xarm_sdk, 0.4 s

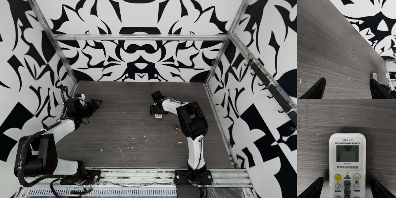R 428 -131 18, 39 4 -92, 9 -100 -1, 75. L 395 275 140, 80 -33 -50, 16 -68 71, 76. Camera -135 -49 871, 62 -1 -78, 0 -100 1
right.set_servo_cartesian([428.0, -131.0, 17.7, -179.4, -23.1, 4.7])
right.set_gripper_position(677)
left.set_servo_cartesian([395.0, 274.8, 140.2, 124.7, -29.6, 49.0])
left.set_gripper_position(680)

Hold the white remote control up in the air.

right.set_servo_cartesian([427.4, -131.0, 15.6, -179.5, -23.0, 4.8])
right.set_gripper_position(468)
left.set_servo_cartesian([394.9, 274.7, 140.2, 124.7, -29.6, 49.0])
left.set_gripper_position(672)
